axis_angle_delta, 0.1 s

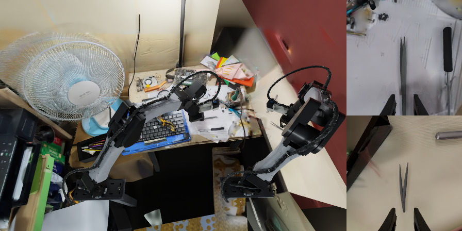R 268 -521 43, -1 0 -100, 76 -65 -1, 25. L 321 -146 28, 4 -48 -87, -100 -10 1, 25. Camera -122 -22 888, 47 1 -88, -1 -100 -2

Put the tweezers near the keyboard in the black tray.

right gripper: 2.4
left position: -0.1 0.2 -1.6; rotation: 0.54 0.35 0.77 0.8; gripper: 2.3
